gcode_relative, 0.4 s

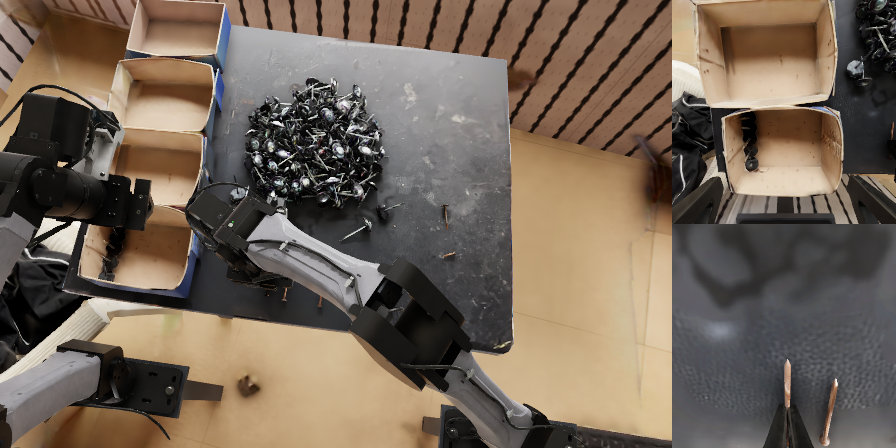R 204 102 15, -1 0 -100, 0 -100 0, 2. L 242 311 188, 28 1 -96, 1 -100 0, 92. Camera 15 -39 903, 32 4 -95, 14 -99 0

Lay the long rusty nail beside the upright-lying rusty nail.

T1 G91 G1 X1.9 Y-0.9 Z-0.5 A-0.1 B-0.2 C-0.2 S17.3
T2 G91 G1 X0.0 Y0.0 Z0.0 A0.0 B0.0 C0.0 S92.0
